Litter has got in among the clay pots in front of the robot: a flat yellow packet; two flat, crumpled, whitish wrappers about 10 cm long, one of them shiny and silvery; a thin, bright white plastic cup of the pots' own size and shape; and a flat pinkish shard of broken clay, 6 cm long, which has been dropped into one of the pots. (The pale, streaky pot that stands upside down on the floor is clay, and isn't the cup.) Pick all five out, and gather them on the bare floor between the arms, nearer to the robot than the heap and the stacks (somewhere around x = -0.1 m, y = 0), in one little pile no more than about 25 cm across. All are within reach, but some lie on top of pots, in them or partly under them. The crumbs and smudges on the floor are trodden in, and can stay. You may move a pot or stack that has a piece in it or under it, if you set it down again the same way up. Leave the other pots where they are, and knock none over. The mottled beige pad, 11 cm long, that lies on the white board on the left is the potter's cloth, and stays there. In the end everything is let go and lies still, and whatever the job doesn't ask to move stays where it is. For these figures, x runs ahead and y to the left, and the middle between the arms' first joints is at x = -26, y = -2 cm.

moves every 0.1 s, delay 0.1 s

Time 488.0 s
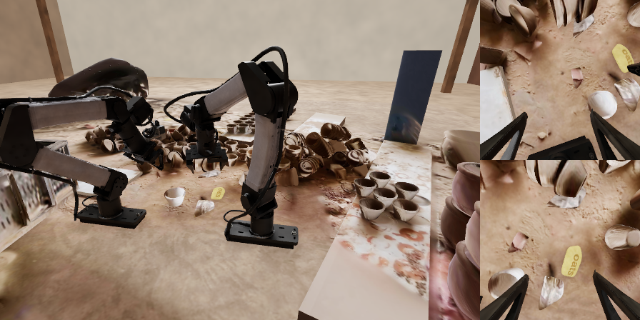C522 R470598467499595531597493525091 L421593460521588542587502451088

R480474575493438499500
R480480577494438501500
R481487570496444503500
R483492563497449505500
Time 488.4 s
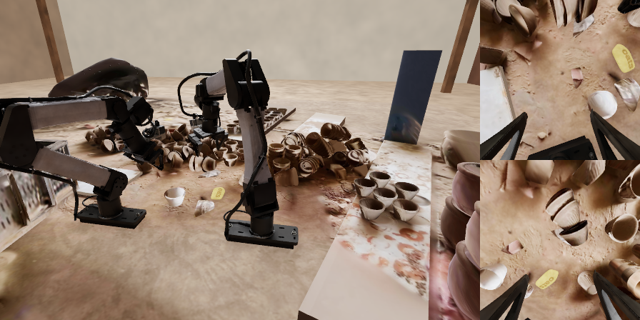C522 R468592493493599516571493570091 L421593460521588542587502451088

R483501546499461505500
R483511535501471506500
R486514518501482506500
R489513508500489506500
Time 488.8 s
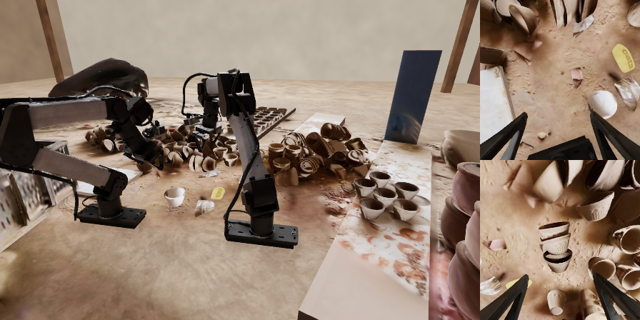C522 R464595508489599509542496591091 L421593460521588542587502451088

R492505504500494506500
R494502501499496505500
R496502499498497504500
R496502499498498504500
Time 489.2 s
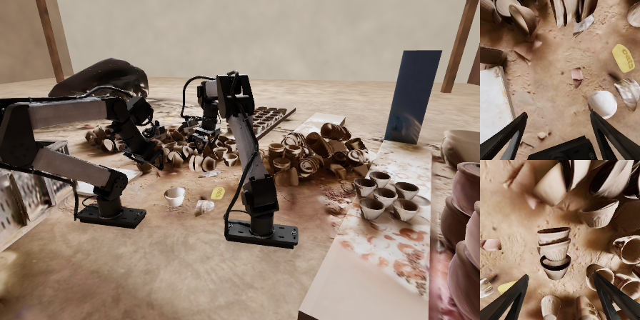C522 R463597509488599510537495593091 L421593460521588542587502451088

R496502499498498504500
R496502499498498504500
R497502499498498504500
R498502500499499503500
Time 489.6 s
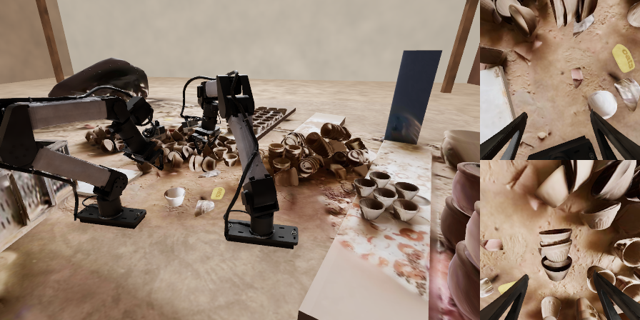C522 R462597508486599509536497593091 L421593460521588542587502451088

hold
hold
hold
hold
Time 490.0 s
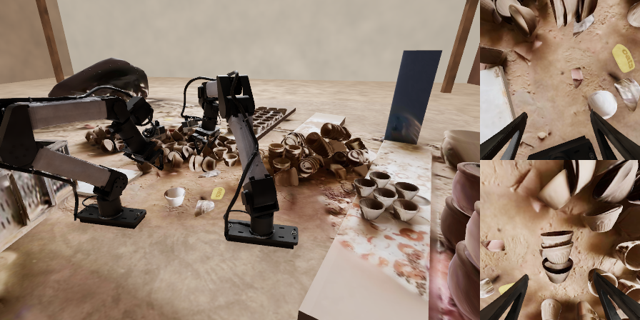C522 R461597509483598508535498594091 L421593460521588542587502451088

hold
hold
hold
hold
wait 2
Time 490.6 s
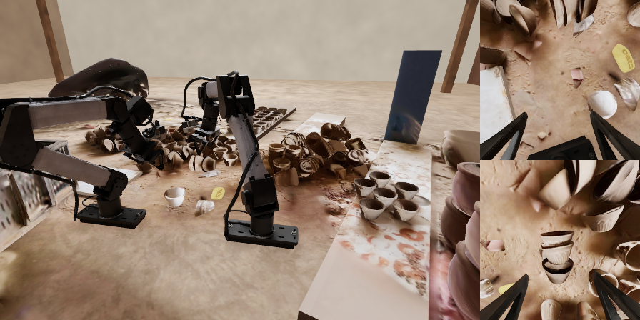C522 R461597508483598508535498594091 L421593460521588542587502451088

hold
R496509501
R492518500
R489527498
R487531496
R487529495
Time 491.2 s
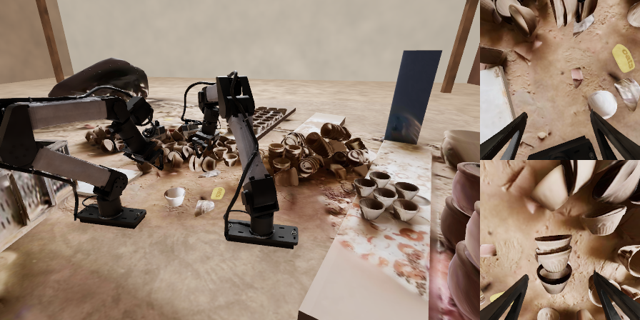C522 R460603510482598510535497593091 L421593460521588542587502451088

R488524494497499498500
R491518496
R492516498
R493511498500500499495
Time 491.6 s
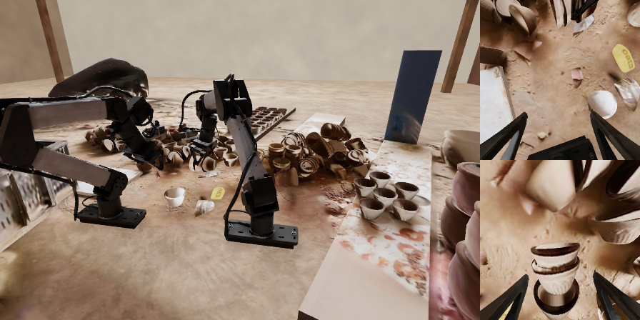C522 R458610510483598508535498594091 L421593460521588542587502451088

R494508496499500499495
R495504496499500499490
R495503497499500499490
R495503497499500499490
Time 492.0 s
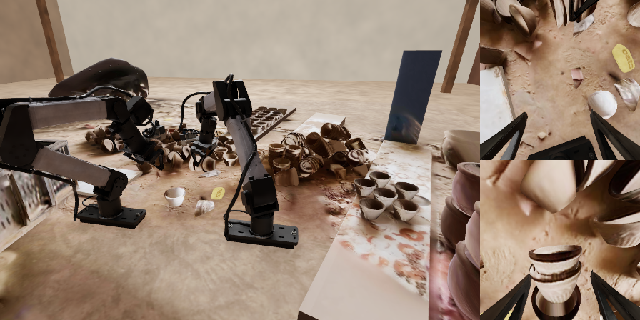C522 R458611510483598508535498594081 L421593460521588542587502451088

R496503498500500499490
R497503498500500499490
R499502499500501499490
R500502499500501499490
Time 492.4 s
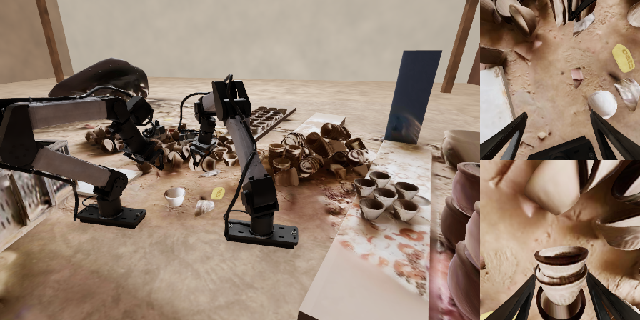C522 R457611509483598508535498594070 L421593460521588542587502451088

R500502499500500499495
R500502499500500499495
R500492499500500499495
R500482499500500499505
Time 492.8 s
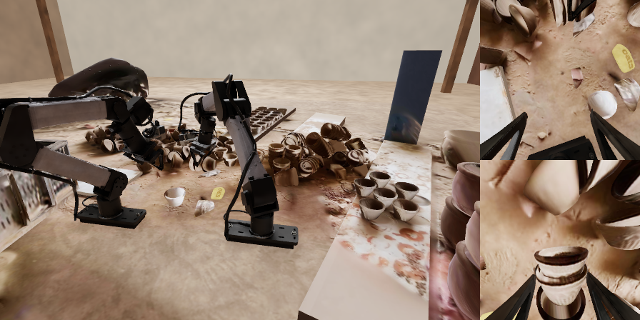C522 R457611509483598508535499594070 L421593460521588542587502451088

R501464500
R502448503
R513442502506500503500
R525445496507500503500
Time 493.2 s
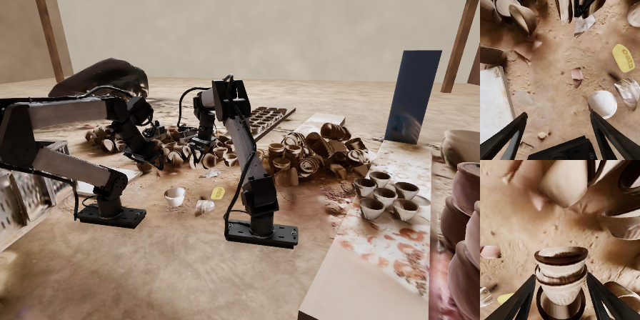C522 R458606506486599503535502594070 L421593460521588542587502451088

R545452482506499503500
R561457475507499504500
R568464471507499504500
R566470469507497504500
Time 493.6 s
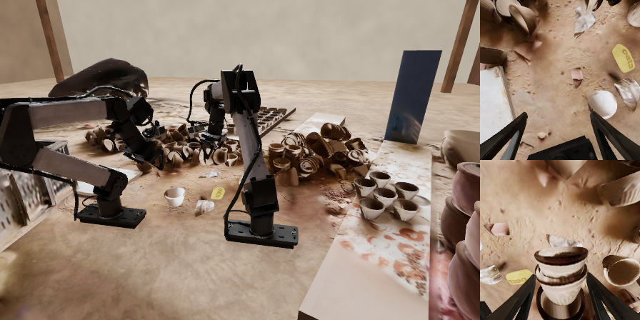C522 R473599498487599502537503593070 L421593460521588542587502451088

R563474467507496504500
R561475467507495505500
R555476471507494505500 L508501507501501499500
R548478474507494504500 L515502513
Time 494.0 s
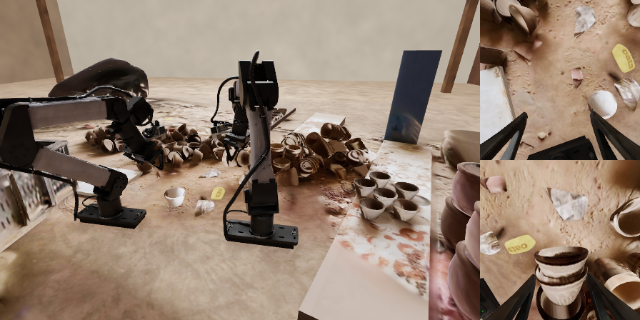C522 R496596487487599503540502592070 L422593460521588542587502451088

R535480479507493504500 L529504524501503499500
R526482482506494504500 L539505530500505500500
R514483489506494504500 L549504539501506500500
R507484493506495504500 L554504544501506500500
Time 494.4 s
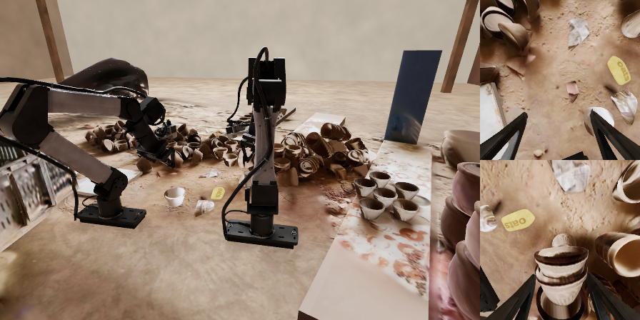C522 R508594481487599505538501592070 L430594468524588541585501448088

R501485496505496504500 L556506547502506500500
R500484497505497504500 L557509548502506499500
R499484498505498503500 L553514544503507499500
R499484499505499503500 L549520540502508499500
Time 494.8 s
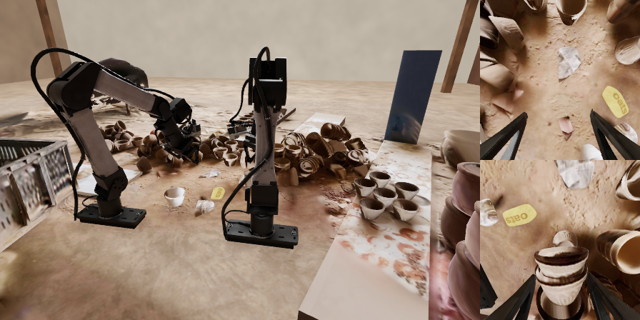C522 R510594480486599504535501594070 L448598485526588539582501443088

R499484499505499503500 L538524529501507500500
R499484499505499503500 L531526522501506500500
R499486500505499503500 L522521511501505500500
R499491501503500502500 L518517506501504499500
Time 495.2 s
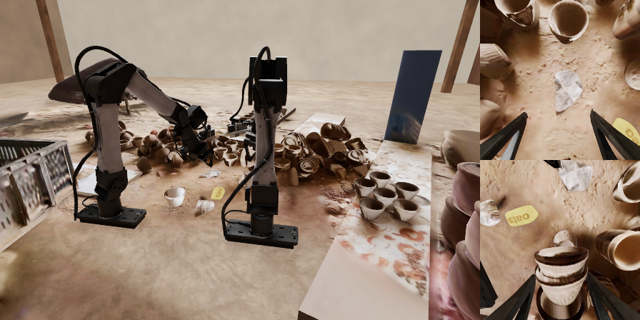C522 R510592479484599507535499594070 L460608499527588540580502440088

R499497501 L513508501501504499500
L510503499500504499500
L509500498500504499500
L509499497501504499500
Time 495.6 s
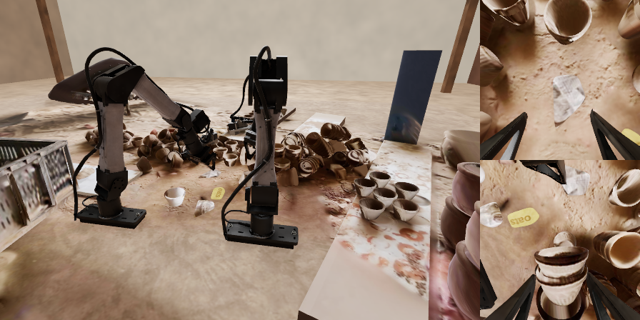C522 R510591479483598508535498594070 L462611501527588540580502440088

L507500497500503499500
L507500496500503499500
L506500497
L505500498
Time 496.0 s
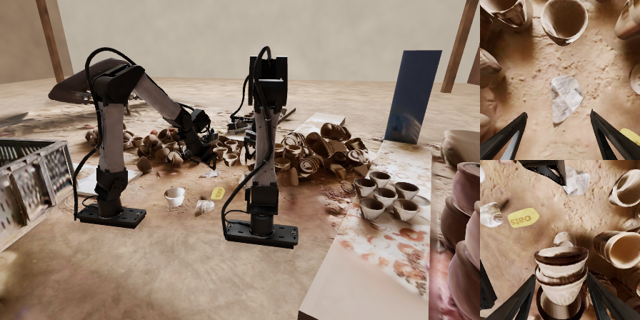C522 R510591479483598508535498594070 L463611501528587539579502439088

L503501499
hold
hold
hold
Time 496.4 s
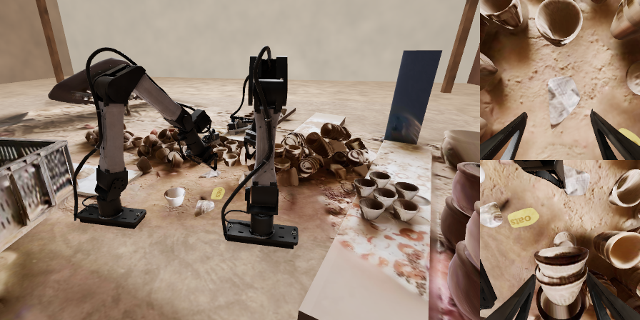C522 R510591479483598508535498594070 L464611500529587539578502437088

hold
L504504498500496500500
L509509496500492500500
L510517500500492501500
L505522506500492502500
L500520510500493502500
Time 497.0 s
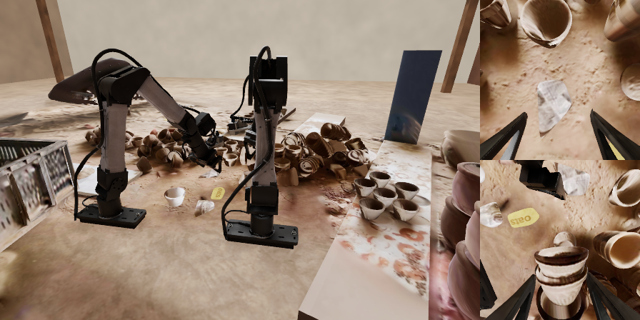C522 R510591479483598508535498594070 L469615499530587539579500438088

L499515510501495502500
L500510510501496501500
L500509510501496501500
L498506508501496501495
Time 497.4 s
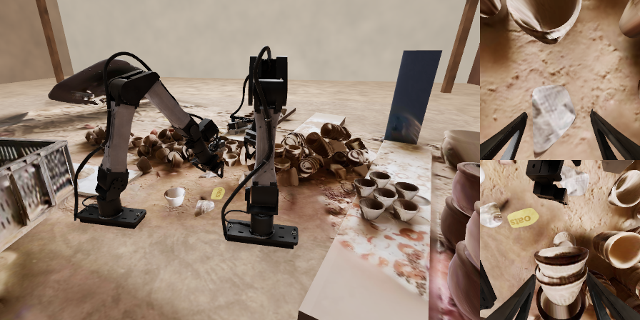C522 R510590479483598508535498594070 L470620501529587539580501440088

L495505504500496502495
L493505502500496502490
L494505501499497501490
L494505501499497501490
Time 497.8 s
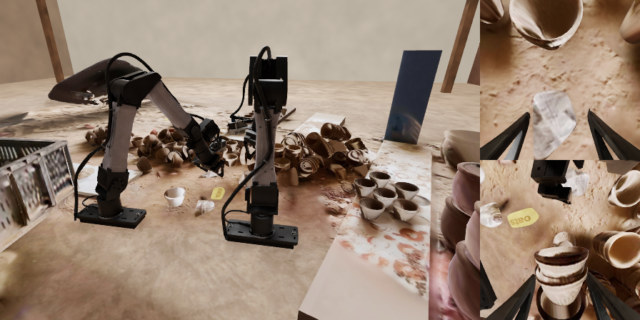C522 R510590479483598508535498594070 L471620502529587541580501440081

L494505501499497501490
L494505500499497501490
L495505499499498501490
L496505498499499501490
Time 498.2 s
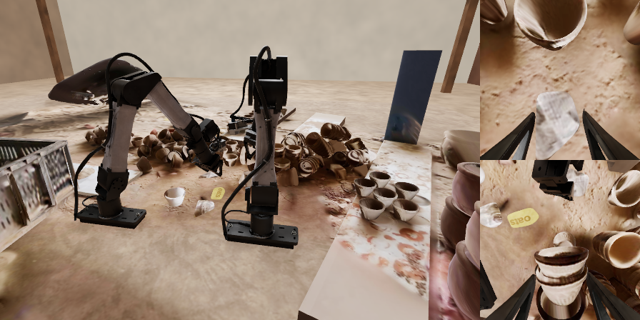C522 R510590479483598508535498594070 L471620503528586542581502441066

L497505498499499501490
L497504497499500501490
L497505497499500501490
L497505497499500501495
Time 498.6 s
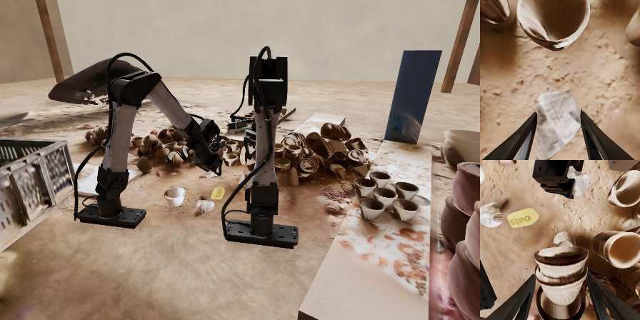C522 R510590479483598508535498594070 L471620503527586542582502443059

L497504497499500501495
L495494494499500501495
L493485491499500501505
L490471487
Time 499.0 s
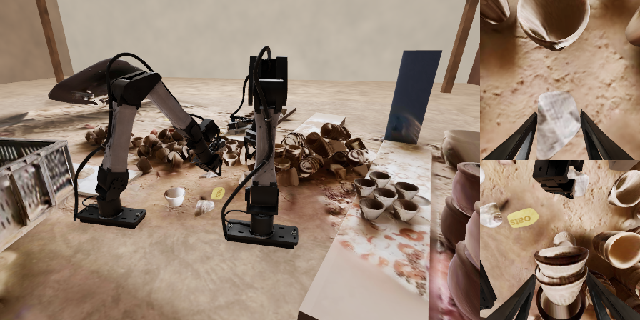C522 R510590479483598508535498594070 L470620503527587542582502443059

L489457487
L495454493503500497500
L502455500505500495500
L505466503505501495500
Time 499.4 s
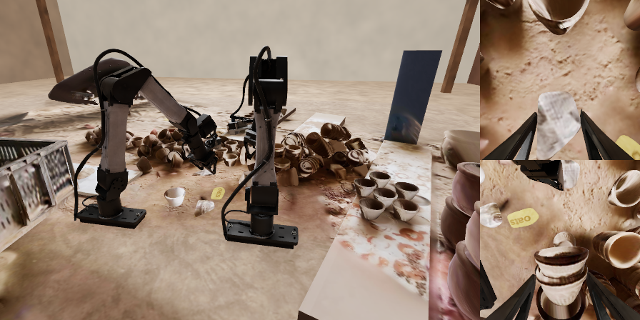C522 R510590479483598508535498594070 L465614497523590537582503443059

L507472505505501495500
L508473507506501495500
L508473507506501495500
L508473507506501495500
L508473507506501495500
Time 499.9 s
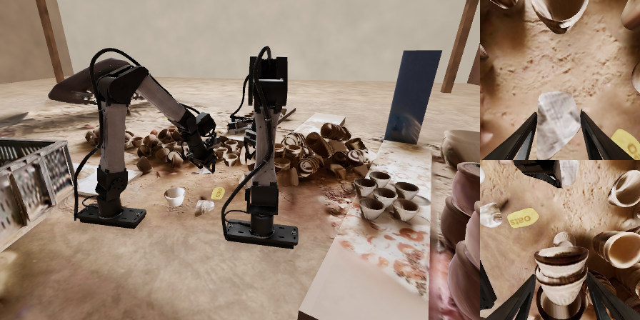C522 R510590479483598508535498594070 L464613497522590537582503443059

L507476506505501496500
L506484505503501497500
L505491503
L502497501
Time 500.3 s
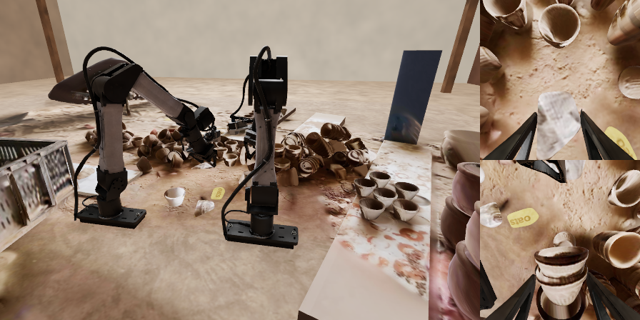C522 R510590479483598508535498594070 L466608498526588541582502443059

hold
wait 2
L498498490500496500500
L495498480499492500500
L489498462498484501500
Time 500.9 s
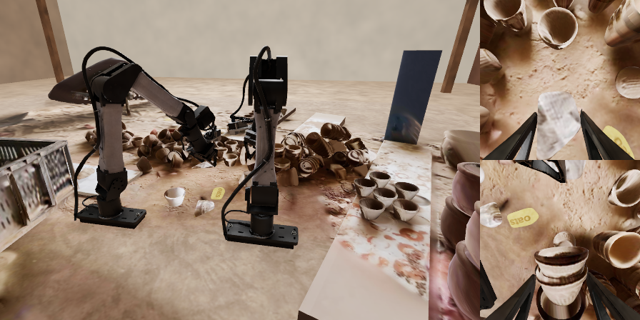C522 R510590479483598508535498594070 L467606497527587541582502443059

L479504449497476503500
L474508444496471504500
L472508448497467504500
L474520462499471503500
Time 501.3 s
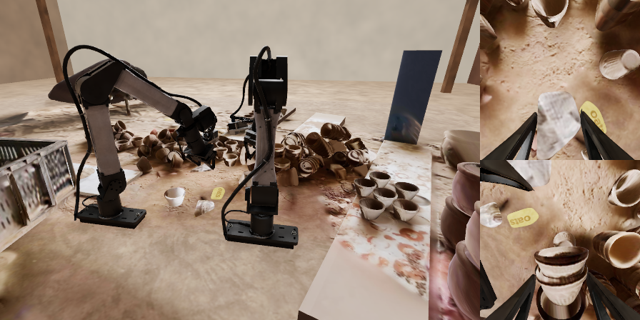C522 R510590479483598508535498594070 L465603478519589541589501455059

L478533474501476501500
L480542486501482502500
L482542492501488503500
L484538497501492505500
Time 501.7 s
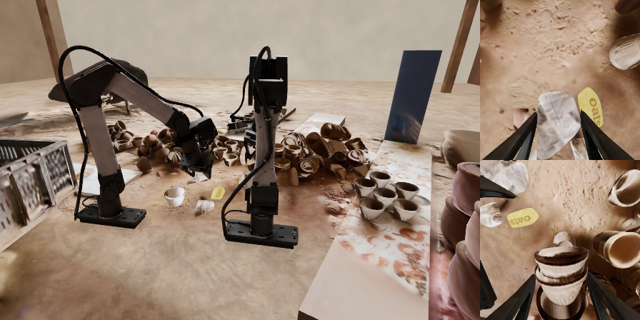C522 R510590479483598508535498594070 L463609469514589543596498471059

L483535497500494507500
L484526498500496507516
L485520498501496506516
L486517498501497506510
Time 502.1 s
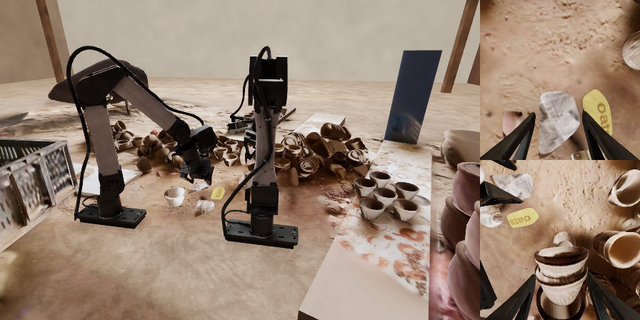C522 R510590479483598508535498594070 L462615468513589544597498475069

L485516498501497506500
L485516499500497506500
L485516499500497506500
L488501497500498505500
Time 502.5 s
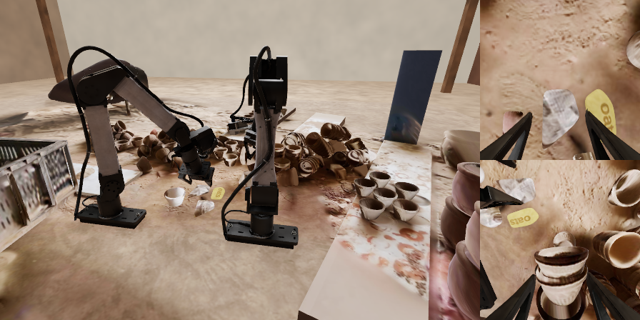C522 R510590479483598508535498594070 L461616468511589544597500476074

L492484496501498503500
L489463495501500501500
L489444498502502496500
R491500505 L479436501502506493500
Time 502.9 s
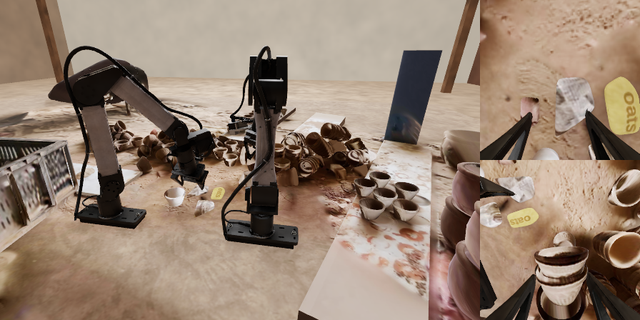C522 R510590479483598508535498594070 L453613464502591541597509476074

R481500510501499501500 L466439501500509494500
R464500519501500502500 L462451500498511496500
R448500526501500503500 L469459499498513496500
R435500534501501504500 L483470499498512497500
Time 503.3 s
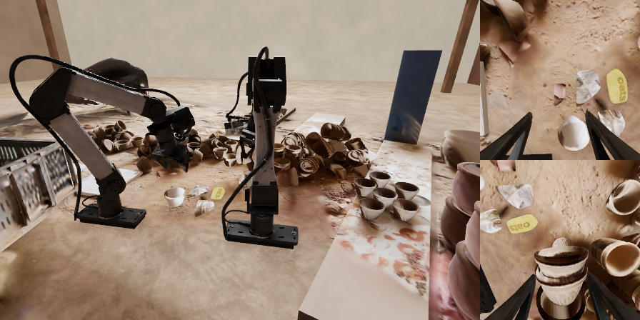C522 R506591482483598508534498594070 L441598463505591541596507474074

R428501536500502505500 L492477499499510497500
R424501538500503505500 L500485499499508497500
R422500538500503506500 L503488500499506496500
R426501536501504506500 L504489501500504496500
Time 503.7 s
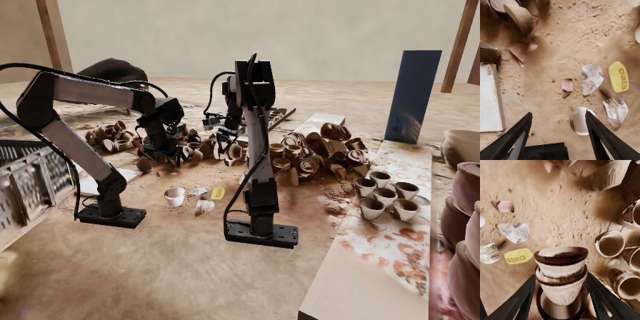C522 R481591496480597510532497595070 L435592463508592539594506466074

R431503532500504506500 L504489501500503496500
R447519522499503505500 L504489501500502496500
R460533514499502504500 L504489501500501496500
R477544505498502502500 L504491501500501497500
